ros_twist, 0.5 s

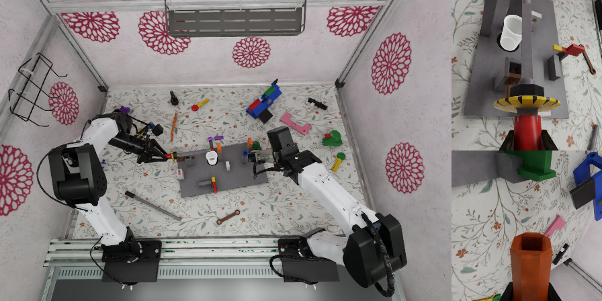R 327 -222 148, 61 -10 -79, 80 13 59, 20. L 321 204 113, -13 -79 -61, -90 -16 40, 21. Camera -42 -35 905, 44 1 -90, -1 -100 -2

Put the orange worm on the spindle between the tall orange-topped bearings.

right_twist: {linear: {x: 0.048, y: 0.123, z: 0.049}, angular: {x: 0.12, y: -0.38, z: 0.16}}
right_gripper: {position: 0.000}
left_twist: {linear: {x: 0.000, y: -0.001, z: -0.001}, angular: {x: 0.00, y: 0.01, z: 0.00}}
left_gripper: {position: 0.000}
